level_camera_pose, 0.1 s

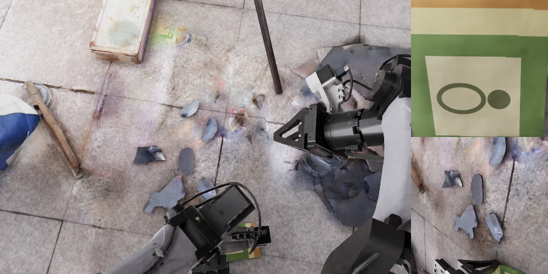R 141 623 234, -69 71 15, 71 70 -2, 33. L 15 794 70, 16 99 1, 10 0 -100, 70. Camera 809, 0 94 35, 100 0 0
R535656309431571515571570498033 L504699267516599501510500400070

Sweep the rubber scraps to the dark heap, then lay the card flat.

R535656309431571515571570497032 L503690270521598501525495403058
